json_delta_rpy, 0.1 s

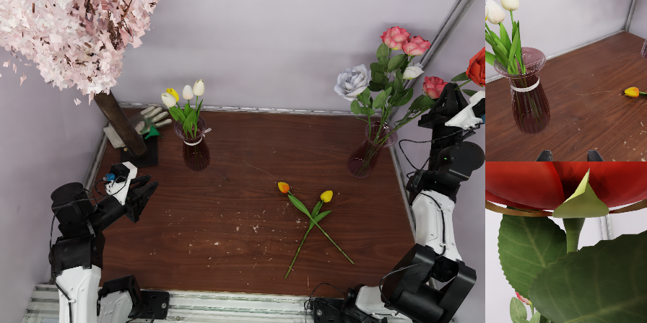R 429 -460 472, 90 -12 42, -7 -99 -13, 3. L 250 245 291, 78 -57 -26, -59 -81 0, 25. Camera -91 4 959, 53 1 -85, 4 -100 1

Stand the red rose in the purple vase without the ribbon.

{"right": {"position": {"x": 4.5, "y": -0.8, "z": -10.6}, "rotation": {"roll": 0.2, "pitch": 0.7, "yaw": 0.8}, "grip": 0.00}, "left": {"grip": 0.28}}
